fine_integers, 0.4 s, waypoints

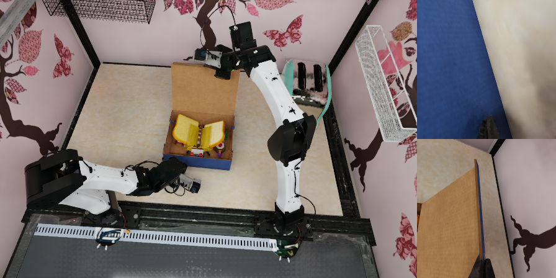R 471 -4 293, 41 70 -59, 84 -4 54, 2. L 194 64 38, 65 -40 -65, -54 35 -76, 0. Camera -184 -35 915, 50 1 -87, 6 -100 2
47138,-358,29325,-16972,-20745,-13454,244,19447,6393,3838,-12186,22147,-10232,0

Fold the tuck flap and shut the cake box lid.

46394,-601,29533,-17013,-20813,-13422,0,19390,6413,3833,-12301,22074,-10213,0
